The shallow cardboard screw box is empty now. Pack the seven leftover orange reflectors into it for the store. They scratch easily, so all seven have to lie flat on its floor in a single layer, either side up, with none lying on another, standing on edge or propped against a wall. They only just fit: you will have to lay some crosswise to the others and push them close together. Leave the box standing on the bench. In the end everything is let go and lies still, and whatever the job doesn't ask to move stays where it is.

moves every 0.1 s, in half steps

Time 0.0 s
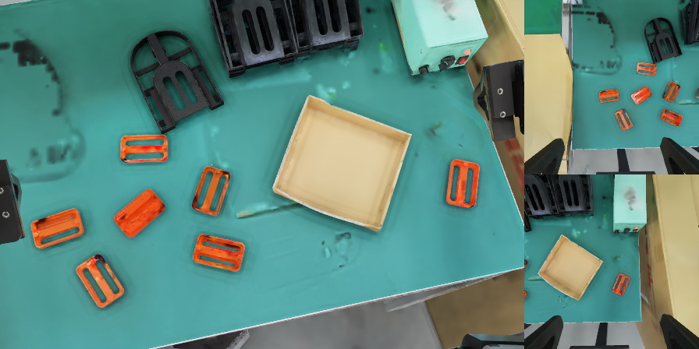C573 R563628310493589545598499517092 L429628284492587548599500516092

R480512498498502500470
R462526498496506501470
R419552495492514500484
R395568494490524498500
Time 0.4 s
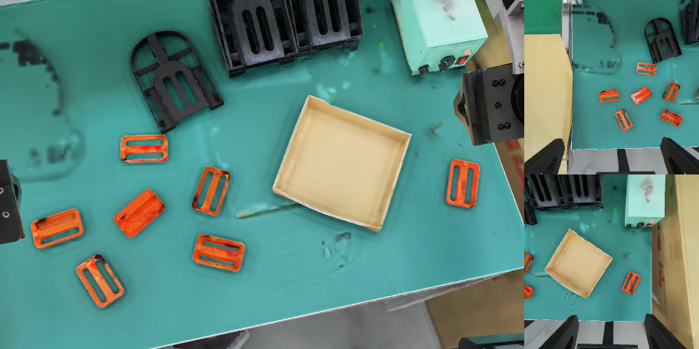C573 R553635309491592539598501520062 L429628284492587548599500516092

R378576495493534496500
R383578502495544495500
R385584511493550494500
R383590514493552496500
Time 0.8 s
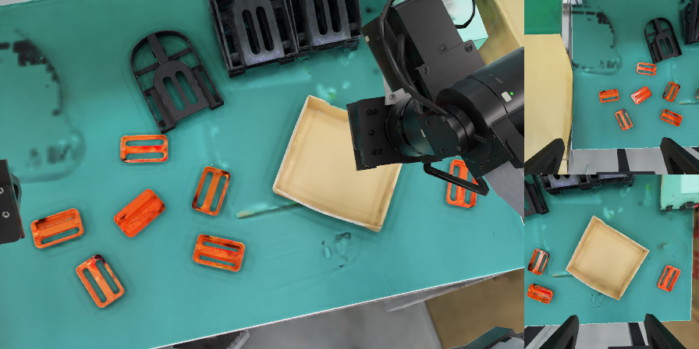C573 R529649306496595530599500512062 L429628284492587548599500516092

R381590512493552496500
R380588508495550497500
R376586507494548499500
R371578510498546502500
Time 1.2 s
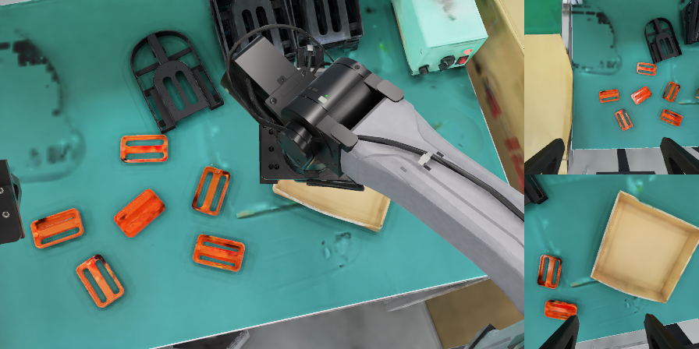C573 R508668304505598520600496495062 L429628284492587548599500516092

R364570515499544504500
R363570512497542504500
R376572507495538503500
R394574500493534503500
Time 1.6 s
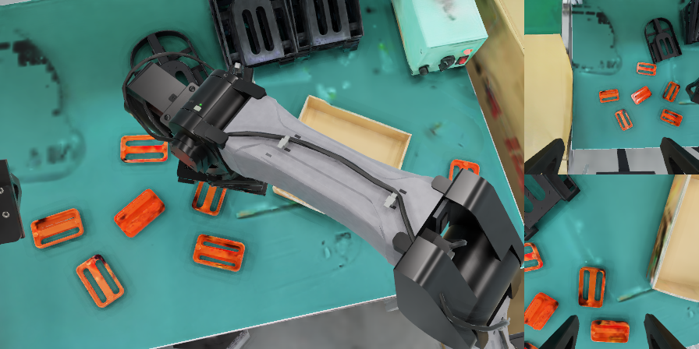C573 R485682306506598517598498480062 L429628284492587548599500516092

R436564495496526501500
R464554495498520502500
R487538495498514500500
R495532495498508500500
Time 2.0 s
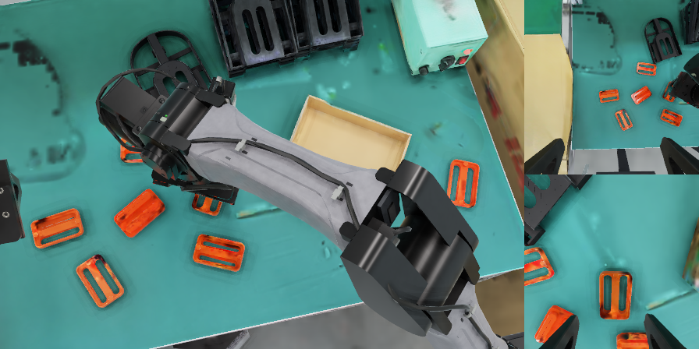C573 R478688307504599516596501472062 L429628284492587548599500516092

R504530491497506495500
R509528488495504493500
R509522488495504493500
R509520488495502493500
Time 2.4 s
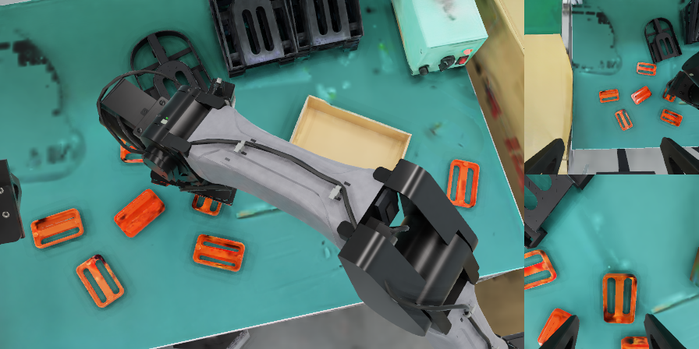C573 R477690307503599517596502471062 L429628284492587548599500516092

R511520486494502491500
R511520486494502491500
R511516486494502491500
R511510488495500493500
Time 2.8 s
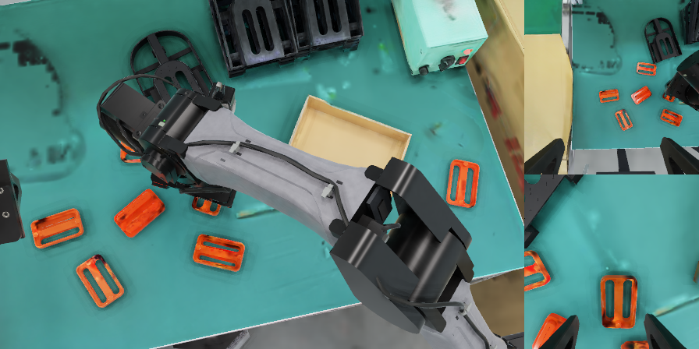C573 R477692307505599515595500470062 L429628284492587548599500516092

R510502490497500495500
R509498494
R509498496
R507498497
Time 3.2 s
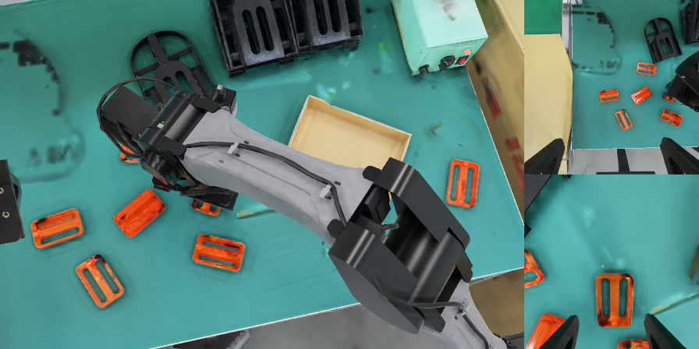C573 R478692306506599514595498470062 L429628284492587548599500516092

R504498499
hold
hold
R500496502
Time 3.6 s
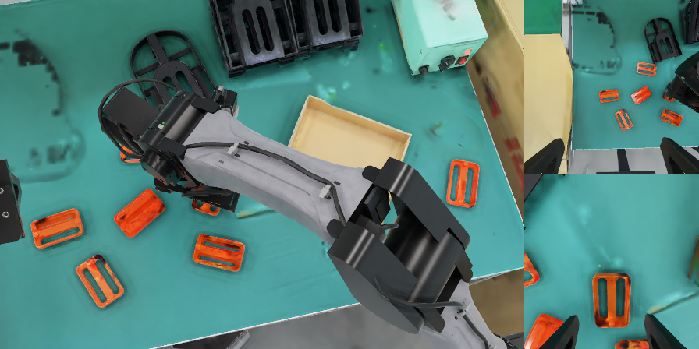C573 R479693305507599514595497470062 L429628284492587548599500516092

R500494502
R500496502
R500494502
R498494502
R498494502
R498500502
R498506500
R498518500
R496526501
R489528504
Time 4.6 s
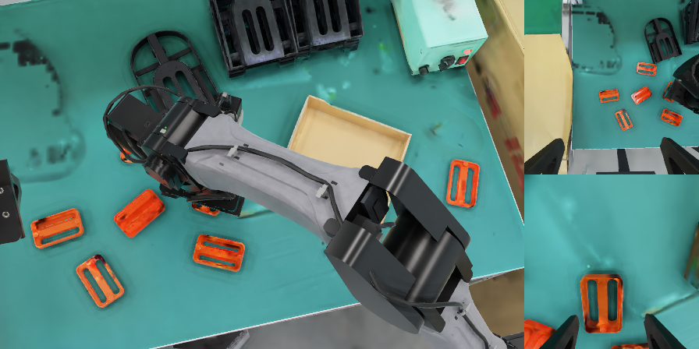C573 R481696304509599512595495470062 L429628284492587548599500516092

R484528509505500505500
R481524510505500507500
R481522510505500505500
R484520507
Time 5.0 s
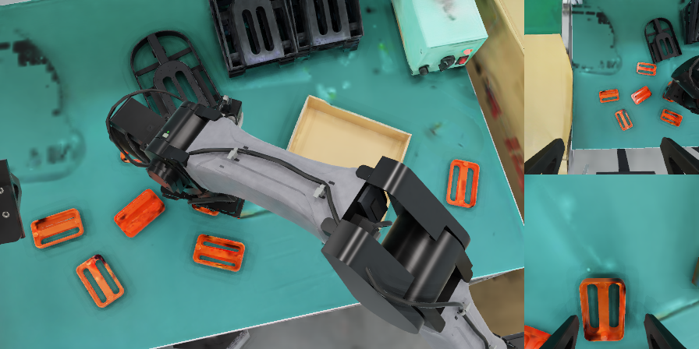C573 R480697304508599513595496470062 L429628284492587548599500516092

R486518507
R487516505
R489516506
R489516506
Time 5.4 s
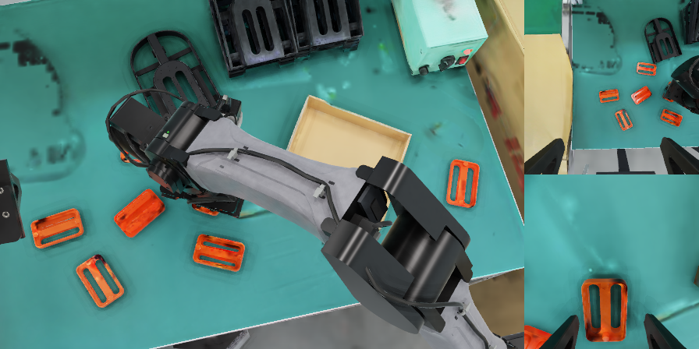C573 R480697304508599513595497470062 L429628284492587548599500516092

R489516506
R491516504
R493514503
R497508504
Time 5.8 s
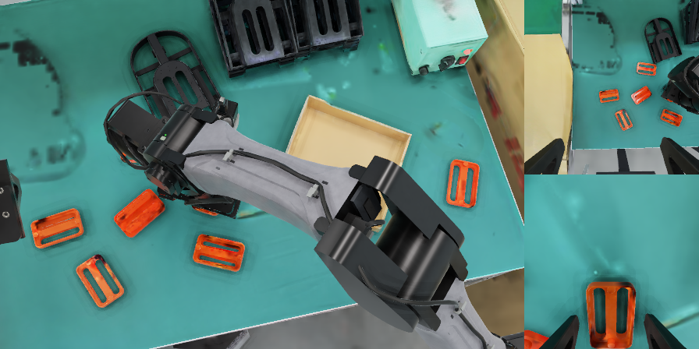C573 R479699305507599514595498470062 L429628284492587548599500516092

hold
hold
hold
hold
hold
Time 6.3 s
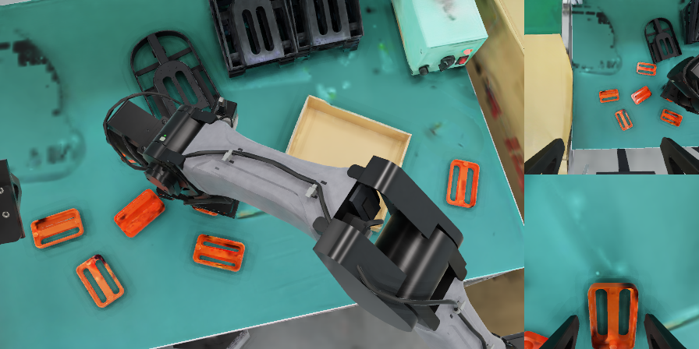C573 R478700305507599514595498470062 L429628284492587548599500516092

R502498500500500500469 L505524497496494499470
R502498500500500500469 L510546492492490498470
R502498500500500500484 L522594484484478497484
R502494500500500500493 L527616477484468499500
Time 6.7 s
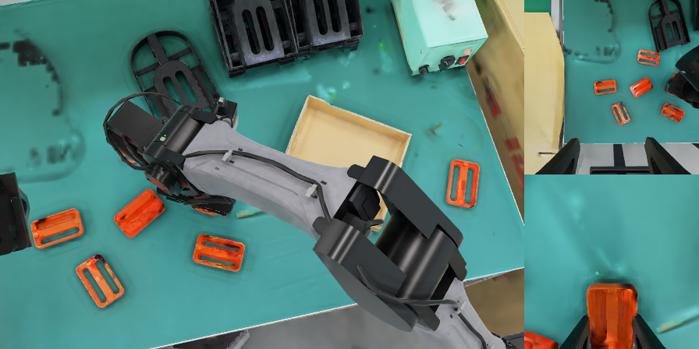C573 R478700305507599514595498470039 L432641281494592538598498520063

R502474500500500500493 L530634474484458499500
R502454500500500500493 L523636478486452499500
R508418502 L519638486486448497500
R512384502 L519640490489448496500
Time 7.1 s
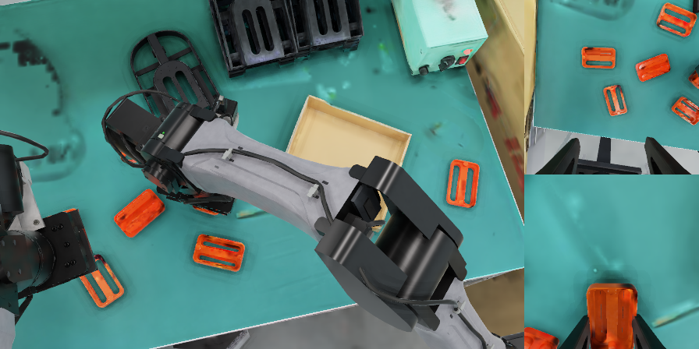C573 R479698304508599513595496470039 L438664275492597522594500535063

R549384502502502502490 L516632493493452496500
R588396498 L515626497493456496500
R636420496502504502490 L507600508498468498500
R664444499502506500490 L501576515504478501500
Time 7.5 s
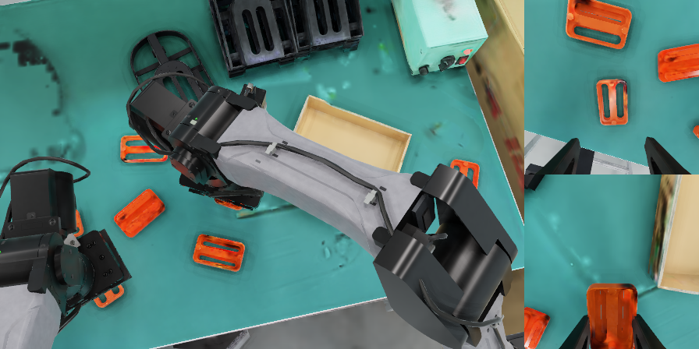C573 R492687303509599512594495467039 L442687271493599511585501553063

R667464504 L496546518507486504500
R651472511507500508490 L497530516507492504500
R640474515508498510490 L496516511504496503500
R636476516510496512490 L495508505
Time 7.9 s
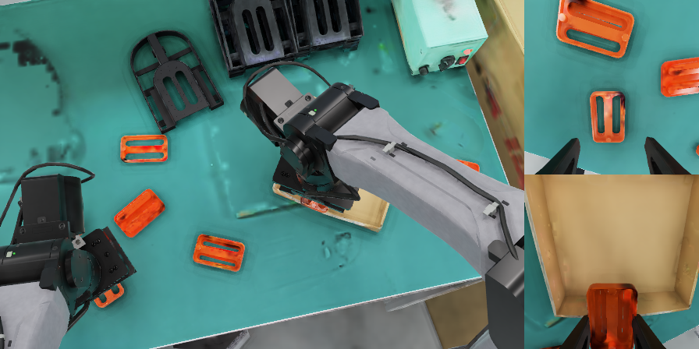C573 R521686302513599509591492460039 L442692273492599514583499556063

R605488514510494510490 L496506499
R575502512510490510490 L497504495
R530516512508488510490 L497504493
R505524513508488510490 L497504493
